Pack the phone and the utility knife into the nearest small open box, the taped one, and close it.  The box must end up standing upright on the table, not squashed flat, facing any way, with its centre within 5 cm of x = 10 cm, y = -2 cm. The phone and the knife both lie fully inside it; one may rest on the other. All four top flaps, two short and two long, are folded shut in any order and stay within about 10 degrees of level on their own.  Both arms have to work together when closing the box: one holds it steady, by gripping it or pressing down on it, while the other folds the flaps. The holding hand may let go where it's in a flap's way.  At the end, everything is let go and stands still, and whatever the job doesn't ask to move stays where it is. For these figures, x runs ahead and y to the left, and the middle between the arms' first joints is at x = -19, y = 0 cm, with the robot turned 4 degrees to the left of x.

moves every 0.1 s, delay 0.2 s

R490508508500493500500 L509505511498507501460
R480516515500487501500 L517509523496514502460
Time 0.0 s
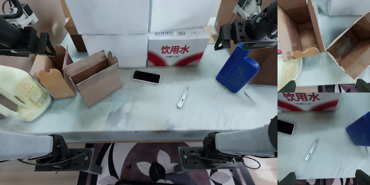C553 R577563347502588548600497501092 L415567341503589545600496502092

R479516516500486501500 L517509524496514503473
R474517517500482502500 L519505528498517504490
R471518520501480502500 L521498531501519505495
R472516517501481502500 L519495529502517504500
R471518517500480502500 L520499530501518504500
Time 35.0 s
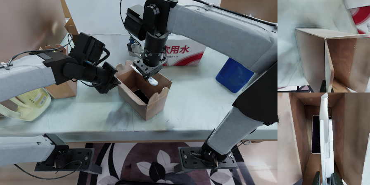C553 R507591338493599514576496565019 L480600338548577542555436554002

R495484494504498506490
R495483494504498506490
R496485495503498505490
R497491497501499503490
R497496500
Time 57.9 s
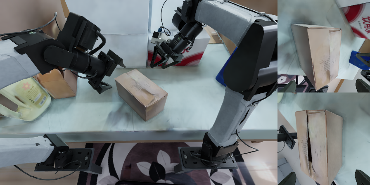C553 R518591353444581484563554555091 L479586333548577542555436553091

R511495504504497501500 L496494493
R511495503503497501500 L500498498
R510495504503498501500
R508496504503498501500
R507496503503498500500
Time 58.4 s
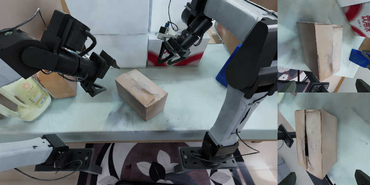C553 R524588356443581487562552558091 L476583329549576543555435553091

R507497503
R507497502
R506498502
R503499501
hold
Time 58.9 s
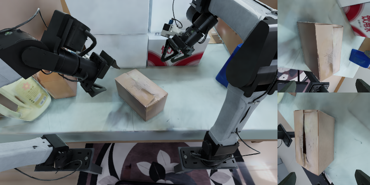C553 R528586357443582489562551560091 L476583329549576543555435553091

hold
hold
hold
L501498501
L501498501
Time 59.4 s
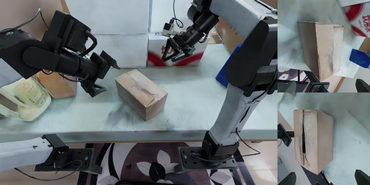C553 R528586357443582489561551560091 L476584329548577542555436554091

L500498501
L500497501
L500498501
L500497501
L500498501
L500498501
L500498501
L500498501
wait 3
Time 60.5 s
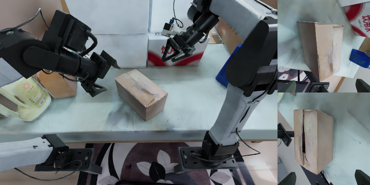C553 R528586357443582489561551561091 L476584329548577542555436553091

R487505495499500500460 L508504508500501500460
R474511489497500500460 L515509516500501500460
R471513485495501500460 L516511518499500500460
R467512478493501500460 L516513517499500501460
R466508479494503500460 L519511519500500500460
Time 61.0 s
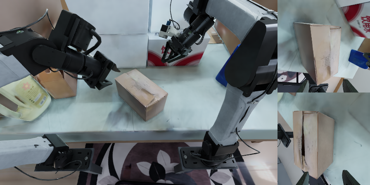C553 R524589357444582488560551561046 L479585332548577542555436553046

R470504479494503500479 L518509517500500500479
R469505478494503500500 L517514517
R468508478495504500500 L517515518
R476506480495503501500 L513512513
R483510482495503500500 L509517508
